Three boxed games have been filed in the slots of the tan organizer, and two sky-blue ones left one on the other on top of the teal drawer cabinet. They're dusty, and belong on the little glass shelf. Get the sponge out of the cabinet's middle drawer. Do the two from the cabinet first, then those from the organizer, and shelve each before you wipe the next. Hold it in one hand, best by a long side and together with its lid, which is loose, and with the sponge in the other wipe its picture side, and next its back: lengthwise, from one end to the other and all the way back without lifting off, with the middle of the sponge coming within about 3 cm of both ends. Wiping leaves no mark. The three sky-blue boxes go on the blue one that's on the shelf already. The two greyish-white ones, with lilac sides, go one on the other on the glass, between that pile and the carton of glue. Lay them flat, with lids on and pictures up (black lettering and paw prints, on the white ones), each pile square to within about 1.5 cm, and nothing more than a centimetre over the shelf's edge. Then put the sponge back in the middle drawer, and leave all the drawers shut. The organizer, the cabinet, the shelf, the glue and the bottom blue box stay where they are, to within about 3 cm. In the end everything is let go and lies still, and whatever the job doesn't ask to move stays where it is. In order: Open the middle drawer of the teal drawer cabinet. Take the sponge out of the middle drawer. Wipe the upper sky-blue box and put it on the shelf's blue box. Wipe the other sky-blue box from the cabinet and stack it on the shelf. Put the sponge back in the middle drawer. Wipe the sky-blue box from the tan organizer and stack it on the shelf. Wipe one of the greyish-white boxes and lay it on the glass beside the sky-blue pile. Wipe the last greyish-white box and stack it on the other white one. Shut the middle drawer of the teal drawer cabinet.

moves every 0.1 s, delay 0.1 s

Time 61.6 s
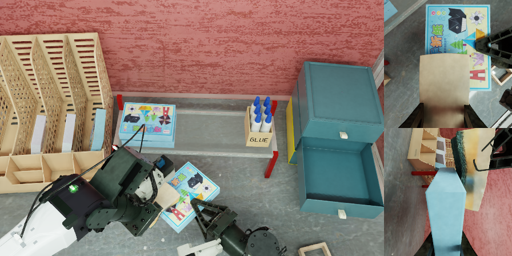C554 R504687335429504571496400503026 L482680328533588534572499431047

R495496498485501519490 L492428489508502497490
R496498497467501534490 L493419491511502495490
R495500497453499546490 L493442491507502498490
R495499497446499552490 L493467492503502501490
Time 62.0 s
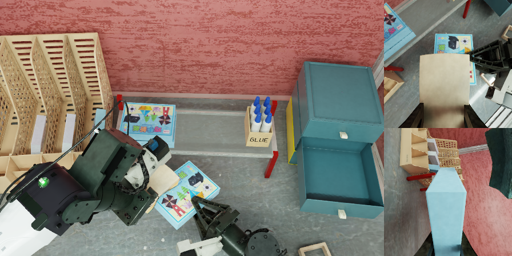C554 R504685335430500572516402516026 L482658328538582542572502430047

R497499498443499555490 L494490493499501503490
R497500499442498557490 L496503495497501503490
R497503500440498557490 L498506497496501502490
R497505500440498557490 L500505499497501501490
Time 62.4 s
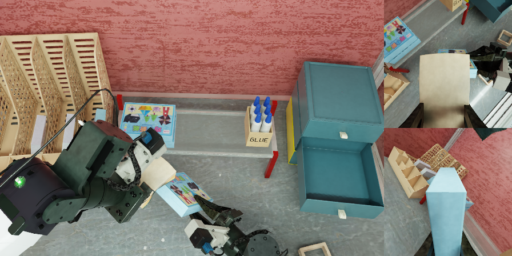C554 R504683334430499572559442557026 L480651327538582543571504430047

R497505500440498557490 L501502500
R497505500440497557490 L502501500498502499490
R497505500440497557490 L501500500
R497505500440497557490 L501500501
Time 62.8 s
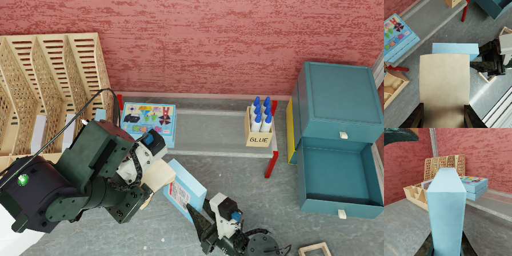C554 R504684335430499572571517569026 L480652327538583542570504429047

R497504500440497557490
R497503500441497557490
R496503500442496557490 L499505502498501500490
R496502500442496556490 L499510502497500501490
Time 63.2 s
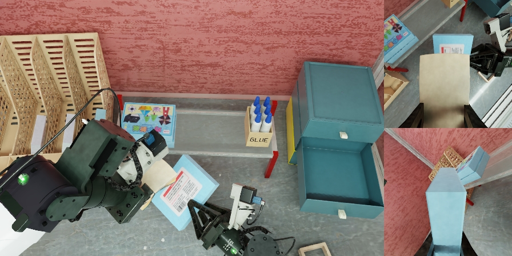C554 R504685334430498572540582541026 L481652326538583541569504428047

R496502500458497541490 L501519504496500503490
R496502500474498525490 L503527505494500506490
R496502500487498512490 L504535507493500508490
R497502500493499506490 L506539508492500508490
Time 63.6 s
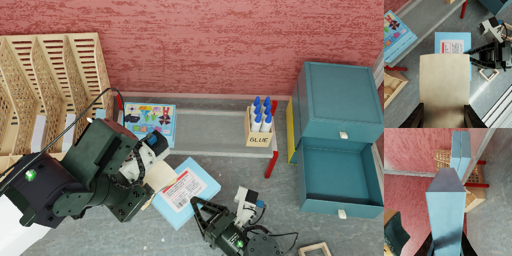C554 R503685334430498572503600506026 L481655328536585539569504428047

R497502500496499502490 L504529505494500506490
R496502500 L502517503497499504490
R496502500 L500507501
R496502500 L499504500
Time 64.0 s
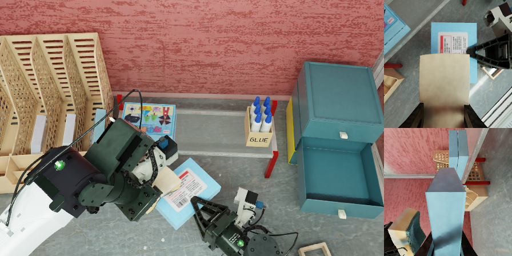C554 R503684334430498572499600502026 L482663329531589533569503427047

R497503499 L499504500
R497503500 L499504500
R497503499 L499504500
R497503499 L499504500
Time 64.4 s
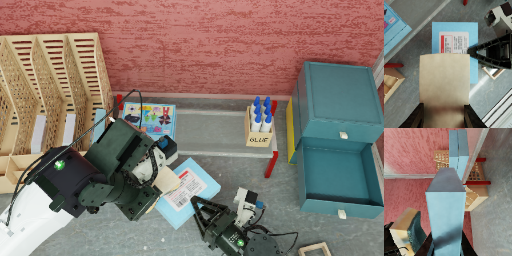C554 R503684334430498572498600502026 L482663329531589534569504428047

R497503499 L500504500
R497503500 L500502500
R497503499
R497503500
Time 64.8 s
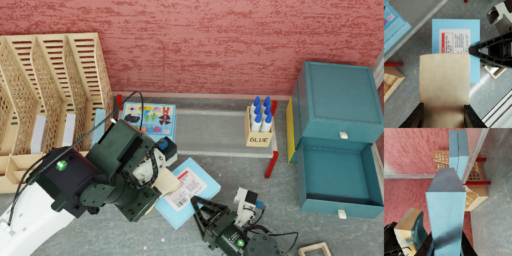C554 R503684334430498572498600502026 L482664329529590533569504428047

R497503500
R497503500
R497504500
R497504499
R497504499
R497504500
R497504499
R497504499
R497504499
R497504500
R497504500
R497504499
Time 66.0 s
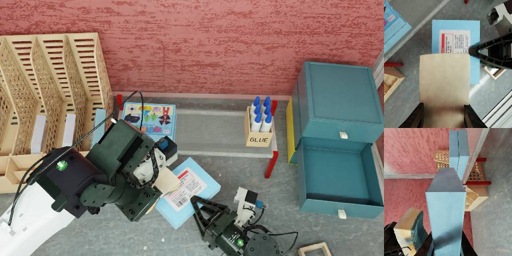C554 R503684334430498572498600502026 L482664329530589534569504428047

R498504499
R498506499 L500512500501501498490
R498507499499498498490 L500525501501501497490
R499507501499498498490 L499534501
R500507502 L502531504500501496490
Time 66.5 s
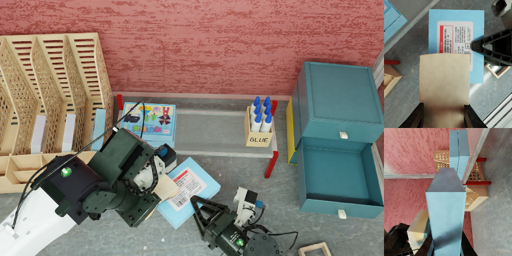C554 R503684334430498572498600502026 L481671328528590532569504428047

R499507502 L504526506499501494490
R499503502 L503527505497501494490
R497499499 L515521514496502496490
R495492496504499502490 L526513522495502498490
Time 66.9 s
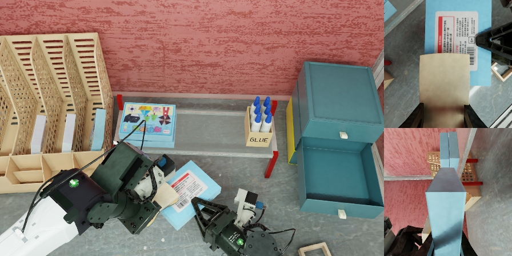C554 R504689335431504572503600497026 L481680329531590532570501428047

R493487495505499503490 L534509529495502500490
R492486493506498504490 L536509531495502500490
R490484491506497504490 L532511527495501501490
R490483490507496505490 L531511524495502501490
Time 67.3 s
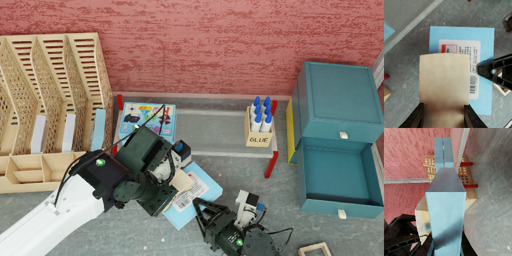C554 R505690335433507574505600495026 L490682339532590531570500428047

R490483490507496505490 L532511524495502501490
R491482490507496505490 L532512525495502502490
R491482491507497505490 L522513515494501502490
R492482491507497505490 L511513504494501502490
